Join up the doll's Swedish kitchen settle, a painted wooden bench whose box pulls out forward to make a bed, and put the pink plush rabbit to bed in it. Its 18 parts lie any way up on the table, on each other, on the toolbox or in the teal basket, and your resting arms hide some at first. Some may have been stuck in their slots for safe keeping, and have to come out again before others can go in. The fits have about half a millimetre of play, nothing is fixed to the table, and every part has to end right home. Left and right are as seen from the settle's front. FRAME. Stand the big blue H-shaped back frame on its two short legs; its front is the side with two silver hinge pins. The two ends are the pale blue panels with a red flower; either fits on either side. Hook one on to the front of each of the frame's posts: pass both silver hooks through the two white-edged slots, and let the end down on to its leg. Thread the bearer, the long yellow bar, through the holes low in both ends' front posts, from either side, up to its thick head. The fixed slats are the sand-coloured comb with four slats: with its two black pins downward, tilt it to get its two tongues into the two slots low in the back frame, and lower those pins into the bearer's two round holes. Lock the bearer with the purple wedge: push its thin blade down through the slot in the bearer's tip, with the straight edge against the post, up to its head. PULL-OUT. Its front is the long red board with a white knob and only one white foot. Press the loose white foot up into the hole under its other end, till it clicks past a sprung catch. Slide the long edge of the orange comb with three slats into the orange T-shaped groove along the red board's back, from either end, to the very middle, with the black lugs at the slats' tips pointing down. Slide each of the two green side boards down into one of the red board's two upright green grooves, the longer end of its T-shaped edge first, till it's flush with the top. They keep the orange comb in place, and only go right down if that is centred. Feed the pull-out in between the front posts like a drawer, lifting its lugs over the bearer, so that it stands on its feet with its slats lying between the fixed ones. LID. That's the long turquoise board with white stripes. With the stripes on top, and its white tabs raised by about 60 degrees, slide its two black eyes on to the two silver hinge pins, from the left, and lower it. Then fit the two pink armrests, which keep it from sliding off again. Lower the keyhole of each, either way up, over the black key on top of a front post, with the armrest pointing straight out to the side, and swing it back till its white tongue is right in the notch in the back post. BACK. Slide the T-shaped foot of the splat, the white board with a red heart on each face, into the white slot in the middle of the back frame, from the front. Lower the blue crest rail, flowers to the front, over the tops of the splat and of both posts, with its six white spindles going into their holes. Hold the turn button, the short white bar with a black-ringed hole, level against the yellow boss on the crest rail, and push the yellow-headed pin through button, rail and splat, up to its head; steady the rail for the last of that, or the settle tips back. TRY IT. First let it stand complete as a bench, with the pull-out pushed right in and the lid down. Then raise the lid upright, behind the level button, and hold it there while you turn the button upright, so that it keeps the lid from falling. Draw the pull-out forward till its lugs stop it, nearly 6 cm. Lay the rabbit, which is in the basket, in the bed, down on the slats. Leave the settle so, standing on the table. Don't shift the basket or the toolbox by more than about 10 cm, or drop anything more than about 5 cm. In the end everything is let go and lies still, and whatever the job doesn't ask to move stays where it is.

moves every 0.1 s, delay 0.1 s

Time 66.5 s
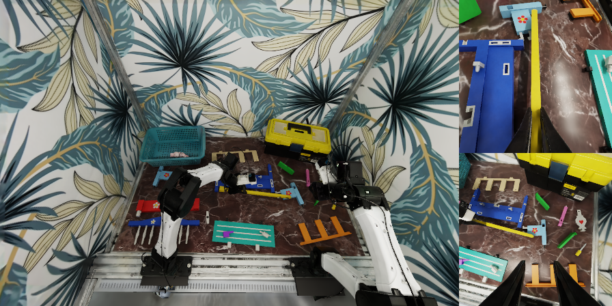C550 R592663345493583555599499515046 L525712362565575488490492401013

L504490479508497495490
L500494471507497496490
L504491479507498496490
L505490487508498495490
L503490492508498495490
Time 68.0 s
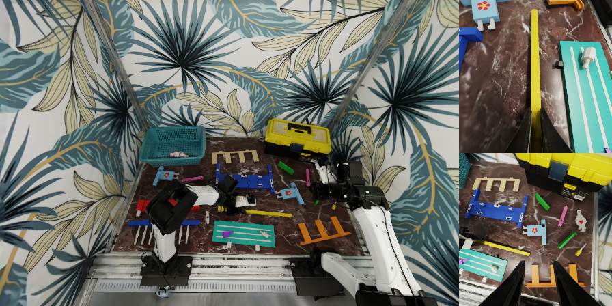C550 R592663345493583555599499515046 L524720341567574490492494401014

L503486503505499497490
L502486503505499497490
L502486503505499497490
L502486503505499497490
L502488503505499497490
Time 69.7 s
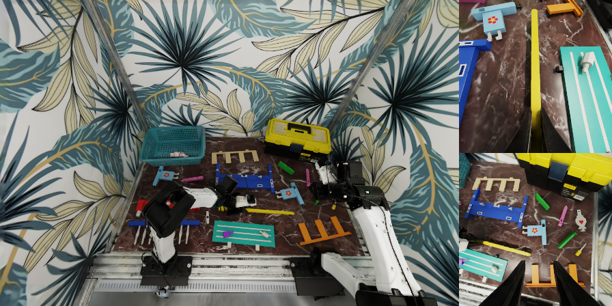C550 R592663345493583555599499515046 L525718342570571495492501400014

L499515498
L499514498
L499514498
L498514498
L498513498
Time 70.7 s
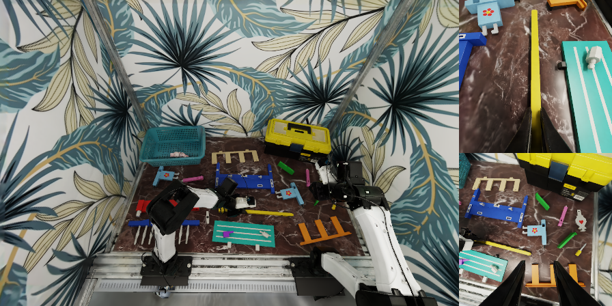C550 R592663345493583555599499515046 L525721342570571495492500400014

hold
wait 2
L500500500500500500518
L500500500500500500518
L500500500500500500515
hold
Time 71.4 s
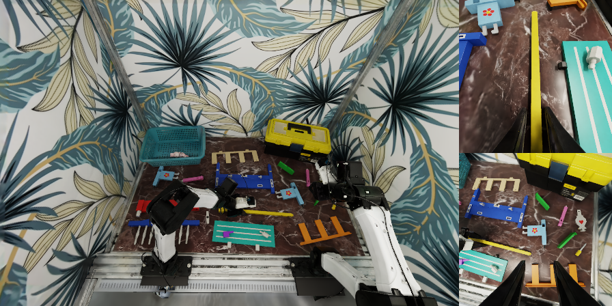C550 R592663345493583555599499515046 L525721342570571495492500400030

hold
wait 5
R493502510499493499540 L492493501
R485504520497485497540 L485487502
R479506528497479496528 L479480502
R474506532498475497508 L477473502
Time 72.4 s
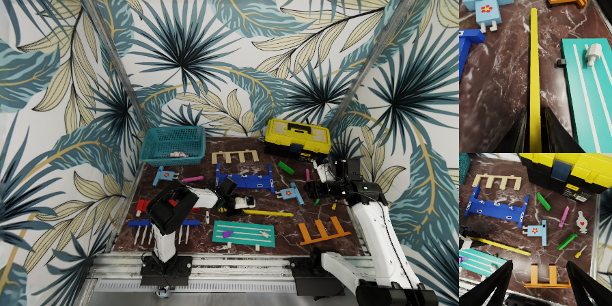C550 R590664348491585551598497521086 L523721342569572495493500400030

R473507530499475498500 L472469500500494500500
R472504529501475498500 L466470497498488501500
R477502521501480499500 L471477496497488502500
R477506520501480499500 L469478500497484503500
R475508521500479500500 L466479502496481504500
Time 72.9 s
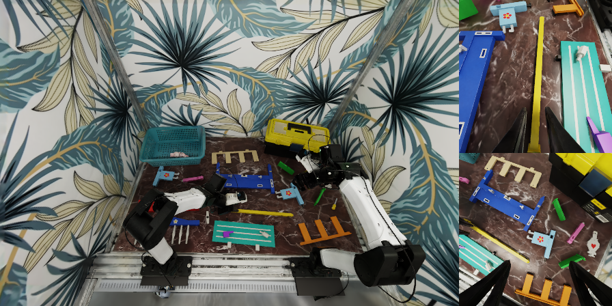C550 R583668359482588543589496546092 L513711343569572502502501400030

R478507518500482500500 L469484501496483504500
R475511520500481500500 L467480503497481504500
R473512519500479500500 L464481502496480505500
R476509517501482501500 L467485501496483504500
R474513517500480501500 L465482501496481504500
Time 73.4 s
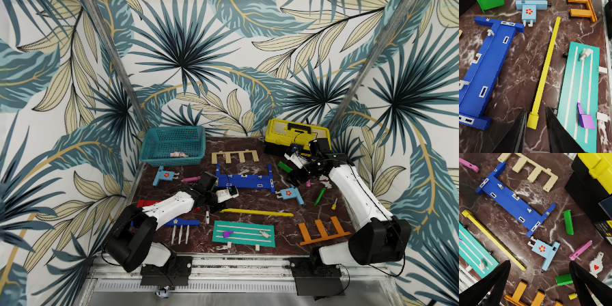C550 R576673368475590536577495564092 L502703344565574515523500403030

R472515517500479502500 L463483500495479504500
R474512515500482502500 L468486499496482504500
R472517514500480502500 L466483500496481504500
R469519514500479502500 L463483499495479504500
R473515512500482502500 L468484501497482503500
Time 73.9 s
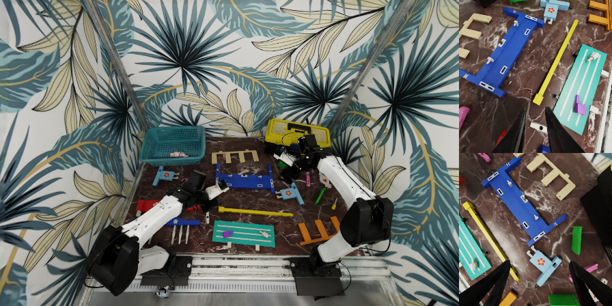C550 R568679375469590529562496579092 L490696345558577526544498410030

R471520511499481503500 L467478502498481502500
R470522510499479503500 L466475503498480502500
R472519509500482503500 L470476504499482502500
R470524508499480503500 L469473504500482502500
R468526506499479503500 L466474503499481502500
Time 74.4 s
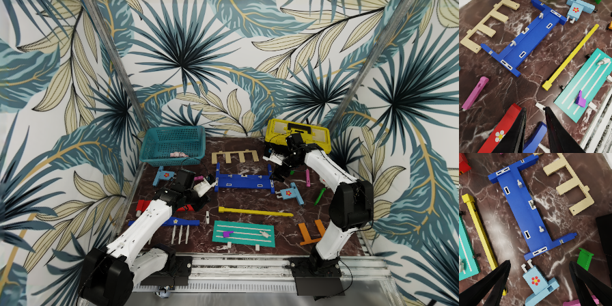C550 R559688381463591521544497590092 L479690346549580536563496422030

R472521506499482504500 L469476503499482502500
R470526503499481504500 L468474502500482502500
R469528502499480504500 L467474500500481502500
R471525502499482504500 L469476501500482502500
R469529500498481505500 L468474501500481502500
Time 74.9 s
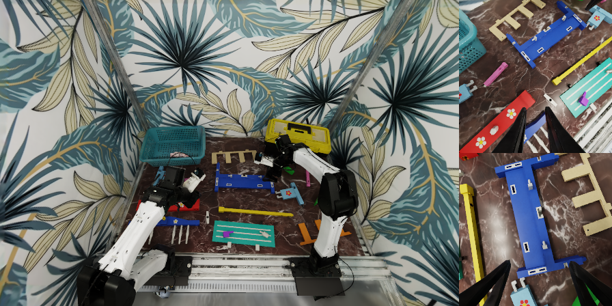C550 R550698385459590513524497597092 L468683347538581544578497438030

R469531498498480505500 L467474500500481502500
R471529497498482505500 L468476500501482501500
R479520494498487504500 L467474499501481501500
R487510493498492504500 L469475499501482501500
R493502494498495504500 L470475500501482502500
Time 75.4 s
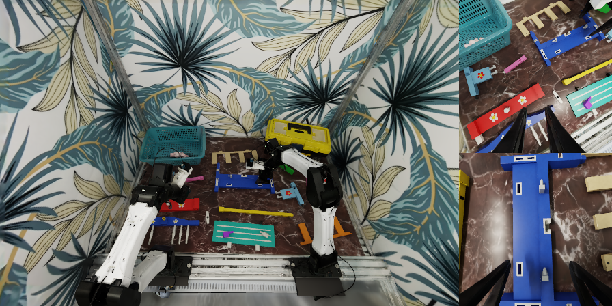C550 R542708387455589505506497600092 L457676348527582550590497456030

R494501494498496503500 L479481499501487501500
R495502494497497503500 L481484498501489501500
R495503493497498503500 L482485498501490501500
R496503493496498502500 L482483499502490501500
R498504494497499501500 L485483499502491501500
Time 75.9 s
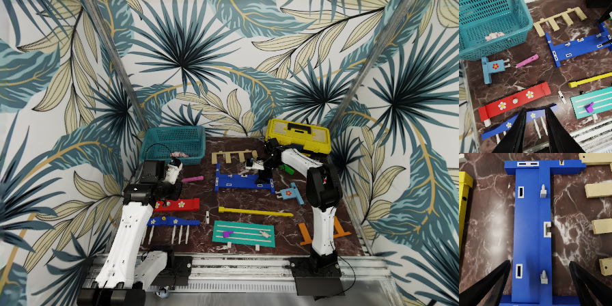C550 R541707387453588505503496600092 L450672349519583553595497470030

R499504495497499500500 L486485499502492501500
R500502496 L487486499501492501500
R500502497 L487487500502492501500
L487487500502493502500
L488488500502494502500
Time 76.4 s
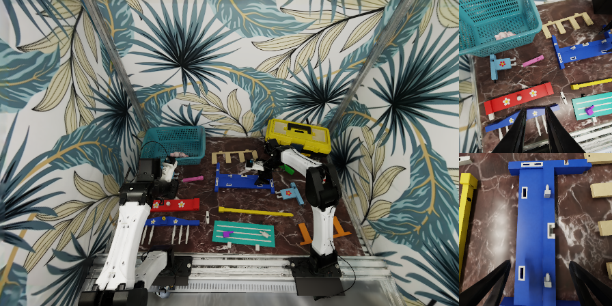C550 R540708386452588502502499600092 L446669349515583554597497477030

L491489500502495501500
L493490500502496501500
L494491500502497501500
L495491500502497501500
L495491500502497501500
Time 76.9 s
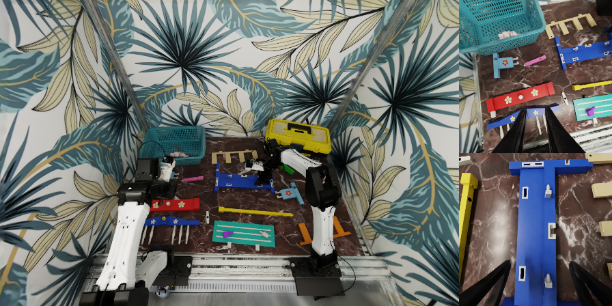C550 R540708386452588502502499600092 L445668349513583554598498479030

L496492500502498501500
L497495500
L498498499
hold
hold
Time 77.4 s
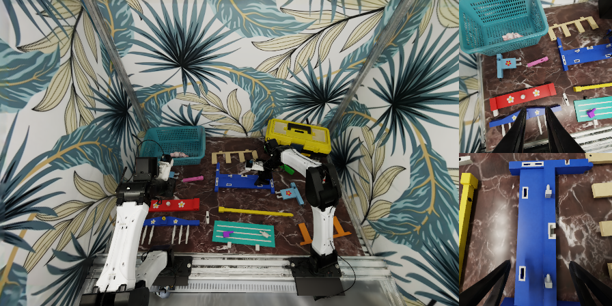C550 R540708386452588502502499600092 L444667349512582556598499481030

hold
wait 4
R495508499
R491515498501502500500
R489519497
R493518496
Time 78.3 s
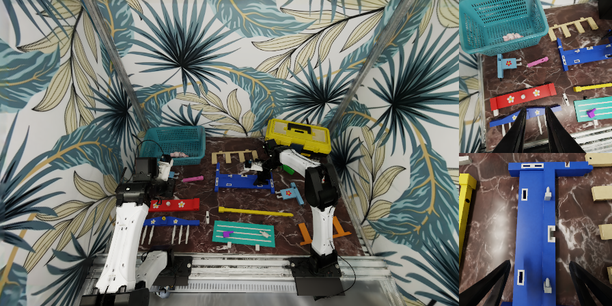C550 R538710386451587503501498600092 L443666349511582556598499481030

R496516499
R498515500500503499500
R498516498499503499500
R497516496
R497516496
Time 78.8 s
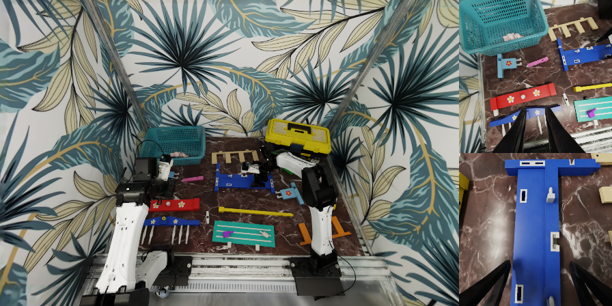C550 R535714385451587503502497600092 L443666349511582556598499481030

R499513497
R500513497
R500513497
R501512496
R502511496
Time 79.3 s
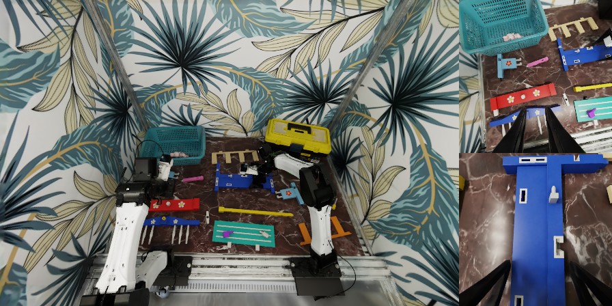C550 R534716385451587503502497600092 L443666349511582556598499481030

R503509496
R504508497
R504508496
R503506497
R502504499
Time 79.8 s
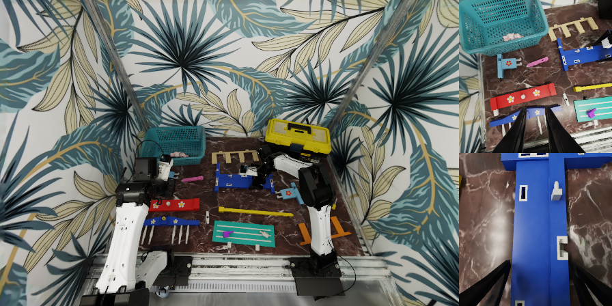C550 R534718384452587503503498600092 L443666349511582556598499481030

hold
hold
R500500499500500500460
R500500499500500500460
R500500499500500500460
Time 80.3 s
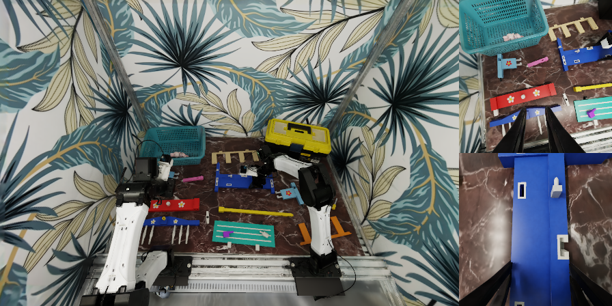C550 R534719384452588503504498600078 L443666349511582556598499481030

R500500499500499500460
R501500499500500500460
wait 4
R500492498
R501483498
R501474499
R500466500
R491447498506495503490
R481430498513490506490
